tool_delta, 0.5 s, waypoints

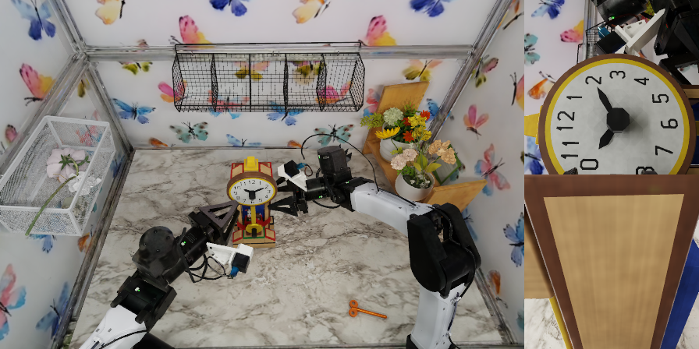R 25 672 492, -96 27 -4, -4 3 100, 59. L -62 559 378, 67 -2 74, 2 100 1, 32. Camera 867, 0 76 65, 100 0 0

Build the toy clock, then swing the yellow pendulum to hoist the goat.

R513495429500501498501 L500501500500500500501
